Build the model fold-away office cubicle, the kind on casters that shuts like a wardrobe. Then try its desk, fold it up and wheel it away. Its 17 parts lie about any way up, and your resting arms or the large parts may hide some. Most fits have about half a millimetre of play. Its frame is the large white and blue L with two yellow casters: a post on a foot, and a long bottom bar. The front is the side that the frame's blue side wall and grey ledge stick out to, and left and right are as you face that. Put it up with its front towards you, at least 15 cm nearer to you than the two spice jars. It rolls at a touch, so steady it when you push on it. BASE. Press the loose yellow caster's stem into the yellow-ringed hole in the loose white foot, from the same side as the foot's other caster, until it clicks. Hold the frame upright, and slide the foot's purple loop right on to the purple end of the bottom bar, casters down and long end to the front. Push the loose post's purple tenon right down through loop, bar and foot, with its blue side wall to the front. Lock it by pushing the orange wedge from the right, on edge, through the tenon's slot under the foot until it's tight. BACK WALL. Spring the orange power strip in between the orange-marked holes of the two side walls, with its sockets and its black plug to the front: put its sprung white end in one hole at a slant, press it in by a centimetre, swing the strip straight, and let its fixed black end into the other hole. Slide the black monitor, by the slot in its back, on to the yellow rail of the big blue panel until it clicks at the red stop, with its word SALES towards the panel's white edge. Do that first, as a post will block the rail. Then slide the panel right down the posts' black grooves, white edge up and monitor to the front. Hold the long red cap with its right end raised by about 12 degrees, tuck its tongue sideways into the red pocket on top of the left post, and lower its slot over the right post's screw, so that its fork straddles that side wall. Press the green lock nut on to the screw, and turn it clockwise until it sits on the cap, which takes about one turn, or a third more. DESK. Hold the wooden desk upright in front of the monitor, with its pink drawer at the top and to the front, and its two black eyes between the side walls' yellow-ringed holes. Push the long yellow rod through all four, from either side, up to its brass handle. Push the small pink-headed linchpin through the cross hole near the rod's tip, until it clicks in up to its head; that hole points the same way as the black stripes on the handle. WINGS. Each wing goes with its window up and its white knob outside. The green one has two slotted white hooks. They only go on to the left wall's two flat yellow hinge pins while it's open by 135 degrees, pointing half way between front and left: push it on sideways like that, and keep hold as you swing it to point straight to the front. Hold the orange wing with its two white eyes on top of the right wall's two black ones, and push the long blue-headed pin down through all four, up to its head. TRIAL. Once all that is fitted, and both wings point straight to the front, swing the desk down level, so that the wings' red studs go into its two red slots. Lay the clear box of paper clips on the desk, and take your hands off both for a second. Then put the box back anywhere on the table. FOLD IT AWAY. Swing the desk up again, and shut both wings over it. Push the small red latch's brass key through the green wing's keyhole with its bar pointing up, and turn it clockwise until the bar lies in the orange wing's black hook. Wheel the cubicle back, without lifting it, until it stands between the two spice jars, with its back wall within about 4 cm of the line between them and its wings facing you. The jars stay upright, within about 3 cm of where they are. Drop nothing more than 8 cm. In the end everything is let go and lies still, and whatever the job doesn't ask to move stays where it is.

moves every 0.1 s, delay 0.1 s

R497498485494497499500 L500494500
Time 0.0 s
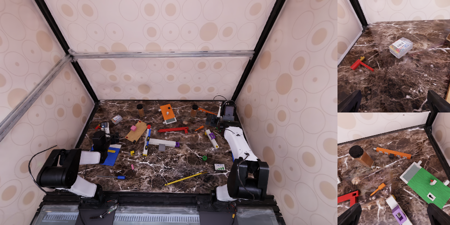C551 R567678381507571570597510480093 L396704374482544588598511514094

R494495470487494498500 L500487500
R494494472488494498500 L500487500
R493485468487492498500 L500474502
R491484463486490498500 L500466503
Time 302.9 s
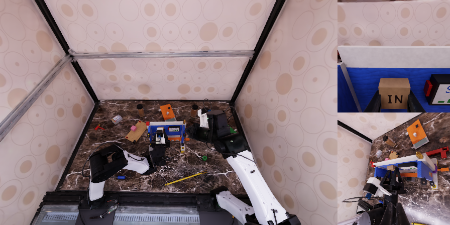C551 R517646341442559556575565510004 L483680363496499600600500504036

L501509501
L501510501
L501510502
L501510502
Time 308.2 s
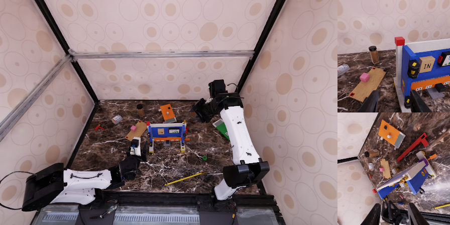C551 R525645366452579538559561447038 L456677343518514597598504481047

R496527514482510500500 L472504494490514504500
R496529512482511500500 L473509492488517507500
R496529514482511500500 L466513491487518509500
R497524507486508499500 L481513490489516507500
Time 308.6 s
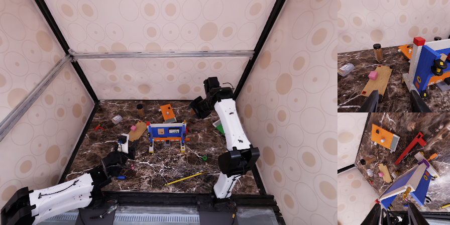C551 R524652374455583532553554434038 L441673344524520595597503475047

R497526507485509499500 L486517487487518508500
R497528507484510498500 L486516486486521509500
R496532512483511498500 L472505488488519507500
R496539512481511498500 L473491484490522504500
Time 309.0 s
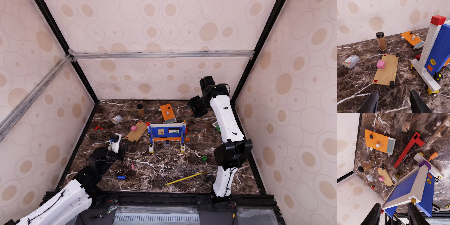C551 R523658379457586527547547425038 L428679343527535590595507469047

R496541510480512497500 L481488481491527502500
R497538508481512497500 L486492478490529502500
R497537506482512497500 L488492478491529500500
R497537503482511497500 L489487479494530497500
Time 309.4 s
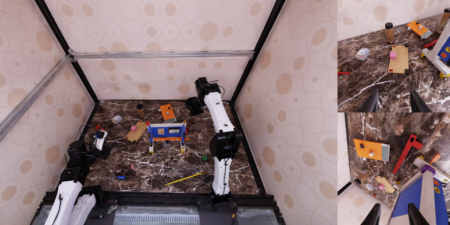C551 R522668386461590520539536415038 L413677341534548581591506458047

R498538502482511496500 L486481482497528496500
R498530498485508497500 L498482484501524496500
R498535498484509496500 L512484486505519497500
R498540499482511495500 L521487487507514497500
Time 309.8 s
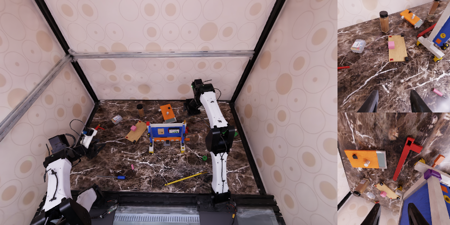C551 R521676390464592514531526409038 L405677339548554569582498443047

R498537499484510495500 L516485492507509498500
R498545497482511494500 L510487496506506497500
R499546494481511494500 L508488498505504497500
R499542496483511494500 L505489499504502498500
